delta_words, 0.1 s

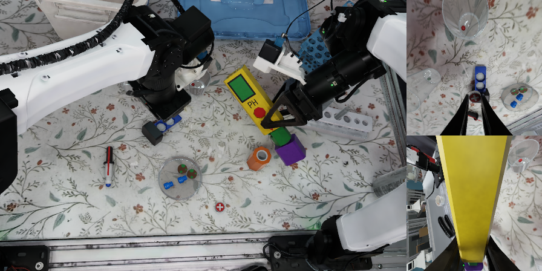R 184 557 246, -65 71 -28, 34 60 72, 35. L -12 623 286, 6 100 5, 68 0 -73, 20. Camera 694, 11 93 35, 99 -11 0

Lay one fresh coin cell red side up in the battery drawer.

R right 0 tipaway 0 close 35 L right 12 down 8 away 8 tipnear 2 ccw 3 tipleft 2 close 20
